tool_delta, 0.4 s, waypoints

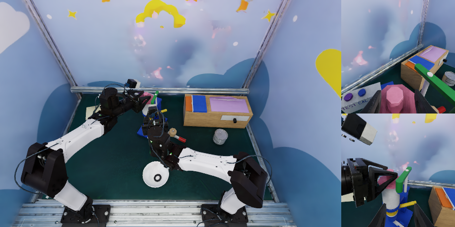R -61 560 460, -15 1 99, 99 -2 15, 39. L -109 565 575, 69 14 71, 72 1 -70, 47. Camera 880, 2 77 63, 100 -2 0

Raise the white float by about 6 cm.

R500500500500500500499 L495497512502499499495
